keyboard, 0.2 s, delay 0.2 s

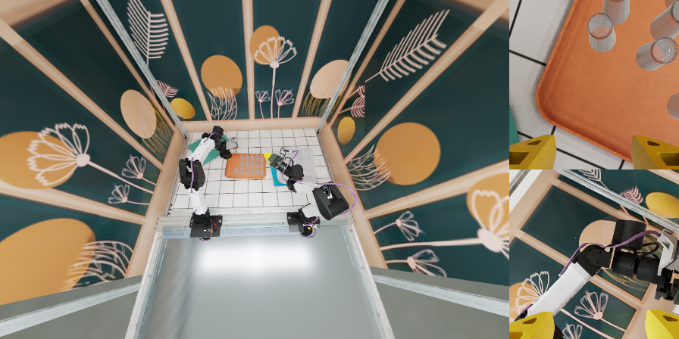R 54 653 462, -80 -33 50, -3 85 52, 51. L -194 818 594, 33 92 22, 37 9 -92, 44. Camera 946, -2 87 49, 100 2 0

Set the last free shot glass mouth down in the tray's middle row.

L> r2
